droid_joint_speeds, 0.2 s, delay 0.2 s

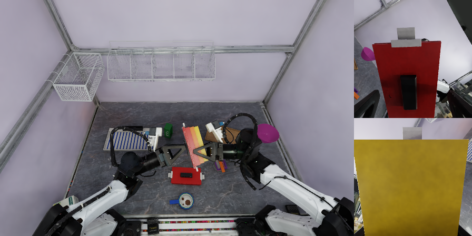R joints 31 66 41 21 -57 55, 208 -20 305, 5 100 -2, 52 -4 -85, 77. L joints -34 63 25 54 36 -69, 217 34 314, 31 -92 23, -55 3 83, 95. Camera -118 63 894, 64 -2 -77, -2 -100 1

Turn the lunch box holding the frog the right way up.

[0.00, 0.00, 0.00, 0.00, 0.00, -0.01, 0.29, 0.01, 0.02, 0.00, 0.02, 0.00, -0.02, 0.00]
